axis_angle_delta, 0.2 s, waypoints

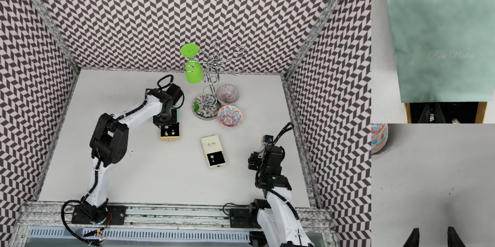R 242 -334 65, 68 -11 -72, -17 -99 0, 30. L 395 65 47, 16 -1 -99, 6 -100 2, 6. Camera -108 -13 962, 48 -1 -88, 2 -100 2

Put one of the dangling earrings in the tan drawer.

right position: 0.0 0.0 0.0; gripper: 3.0
left position: 0.1 0.0 -0.5; rotation: -0.17 0.98 -0.09 0.7; gripper: 0.5
